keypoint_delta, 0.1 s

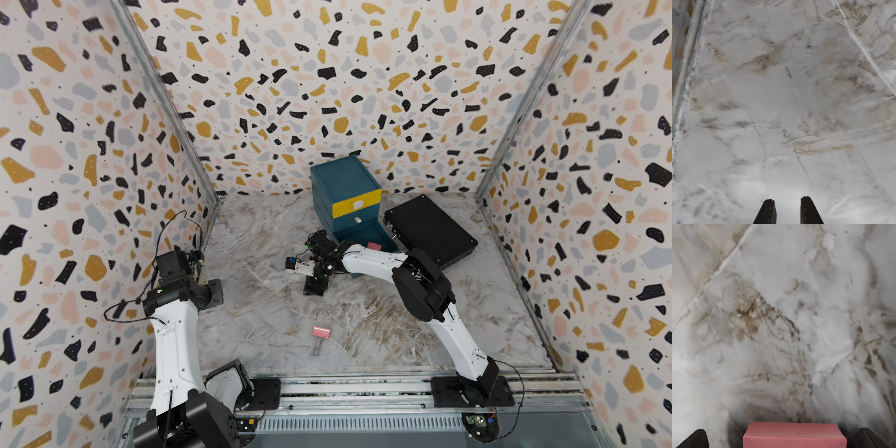R -99 849 446, -52 85 4, 9 1 100, 74. L -349 714 335, -12 89 44, 96 0 27, 11. Camera 877, 0 77 64, 100 1 0

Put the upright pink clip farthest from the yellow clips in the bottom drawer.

R500504504499502499505501507 L500500500496500499504500501
